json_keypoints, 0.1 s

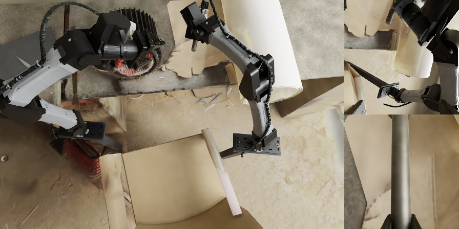R 462 -90 142, 62 -1 -79, -12 -99 -8, 20. L 218 61 345, 40 -69 -60, 28 -54 80, 80. Camera -159 -24 947, 27 2 -96, 8 -100 0
{"right": {"points": [387.6, -88.0, 236.4, 464.0, -69.5, 143.5, 459.3, -109.6, 140.5]}, "left": {"points": [170.4, 143.9, 417.6, 232.1, 34.1, 385.1, 204.3, 87.9, 305.3]}}

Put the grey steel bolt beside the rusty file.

{"right": {"points": [349.9, -87.4, 263.0, 422.4, -62.0, 170.2, 421.0, -81.5, 166.0]}, "left": {"points": [170.5, 144.0, 417.5, 232.1, 34.2, 385.1, 204.3, 87.8, 305.2]}}
